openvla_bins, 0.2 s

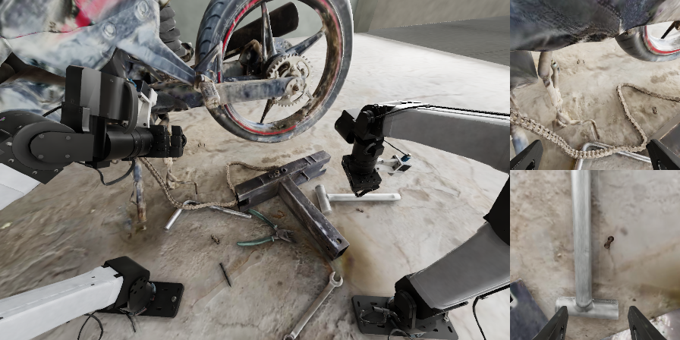R 302 48 557, 24 62 74, -1 77 -64, 56. L -223 -74 457, 6 -18 98, 100 3 -5, 94. Camera 554, -3 -71 -70

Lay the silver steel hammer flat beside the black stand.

128 128 128 128 128 128 150 128 128 128 128 128 128 255
